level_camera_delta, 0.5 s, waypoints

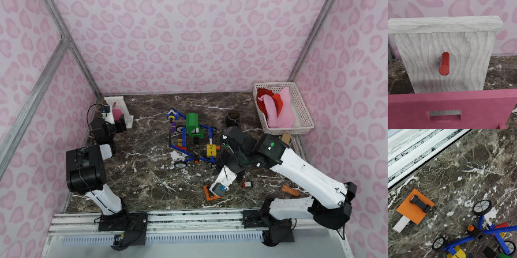R 82 715 282, -49 87 -2, -75 -42 51, 17. L -391 839 633, -5 28 96, 100 0 5, 72. Camera 986, 0 83 55, 100 0 0

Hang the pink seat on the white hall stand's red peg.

R500500500 L499495509502500500459
